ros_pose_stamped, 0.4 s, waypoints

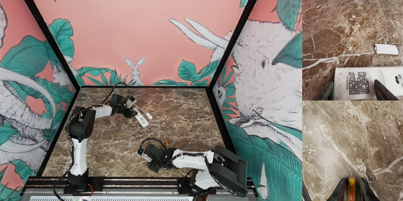R 117 -53 14, 17 39 -91, 92 -40 0, 26. L 476 73 27, 36 -67 -65, -80 -58 16, 65. Camera -119 -57 880, 63 0 -77, 1 -100 0
right_pose: {position: {x: 0.1175, y: -0.0529, z: 0.0143}, orientation: {x: -0.816, y: -0.536, z: -0.180, w: 0.119}}
right_gripper: {position: 0.0264}
left_pose: {position: {x: 0.4756, y: 0.0732, z: 0.0271}, orientation: {x: 0.824, y: -0.382, z: 0.333, w: 0.252}}
left_gripper: {position: 0.0646}

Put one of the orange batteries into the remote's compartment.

right_pose: {position: {x: 0.1175, y: -0.0529, z: 0.0143}, orientation: {x: -0.816, y: -0.536, z: -0.179, w: 0.118}}
right_gripper: {position: 0.0207}
left_pose: {position: {x: 0.4754, y: 0.0732, z: 0.0269}, orientation: {x: 0.826, y: -0.381, z: 0.330, w: 0.251}}
left_gripper: {position: 0.0635}
